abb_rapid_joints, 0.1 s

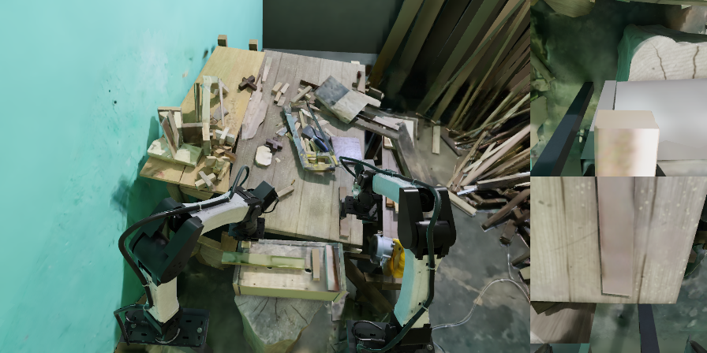R joints 7 125 81 -45 -4 10, 387 -237 104, 1 7 -100, -5 -100 -7, 72. L joints -37 106 66 -47 -3 -35, 271 112 157, 8 2 -100, -2 -100 -2, 27. Camera -125 42 1076, 56 3 -83, 7 -100 1
T_ROB_R: MoveAbsJ [7.2,125.4,80.8,-45.2,-3.7,10.5], vmax, fine, tool0;
T_ROB_R: g_MoveTo 72.4;
T_ROB_L: MoveAbsJ [-36.7,105.8,65.5,-47.0,-3.0,-35.3], vmax, fine, tool0;
T_ROB_L: g_MoveTo 27.0;

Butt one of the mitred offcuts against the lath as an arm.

T_ROB_R: MoveAbsJ [7.2,125.6,80.6,-45.1,-4.0,10.4], vmax, fine, tool0;
T_ROB_R: g_MoveTo 73.1;
T_ROB_L: MoveAbsJ [-37.0,104.6,64.9,-47.4,-3.0,-35.5], vmax, fine, tool0;
T_ROB_L: g_MoveTo 11.2;
